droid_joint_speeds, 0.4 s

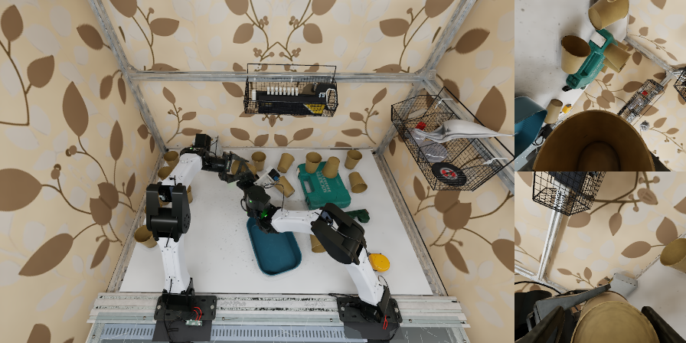R joints 55 127 83 50 45 58, 438 108 212, 98 17 6, 13 -45 -88, 72. L joints -4 119 99 -45 65 -63, 454 126 190, 13 -91 -39, 62 -23 75, 68. Camera -118 63 883, 63 1 -78, 1 -100 0

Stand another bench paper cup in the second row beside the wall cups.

[0.07, -0.14, -0.20, 0.09, 0.07, -0.04, 0.00, 0.05, 0.04, 0.06, 0.00, -0.12, 0.14, 0.39]
